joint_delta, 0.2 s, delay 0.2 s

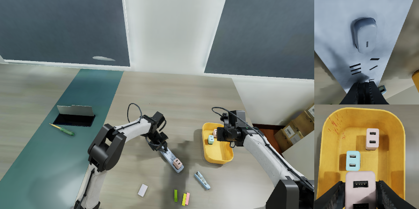R joints 4 86 67 -38 3 3, 383 -294 148, 53 -2 -85, -1 -100 1, 27. L joints -32 124 93 -49 33 -71, 325 -5 42, -19 -54 -82, 61 -72 33, 0. Camera -80 39 838, 69 2 -73, 7 -100 3

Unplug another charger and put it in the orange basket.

R468513507479493498473 L501518490486455503500
